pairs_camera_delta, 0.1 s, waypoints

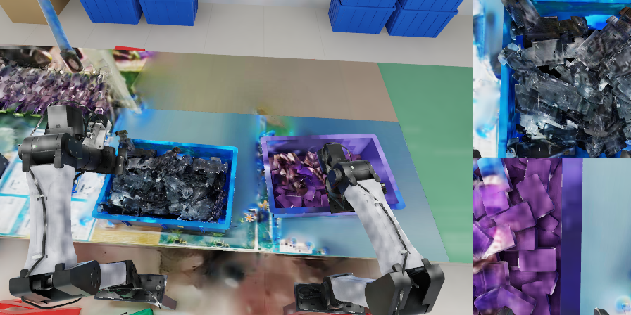R 319 128 814, 38 34 86, 4 92 -38, 53. L -354 12 740, 1 10 99, 100 6 -1, 92. Camera 934, 2 -54 -84

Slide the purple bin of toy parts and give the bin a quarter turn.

R: position x=+5 y=+9 z=-4 rotation rx=-2.5 ry=+1.5 rz=-1.1 grip=-1
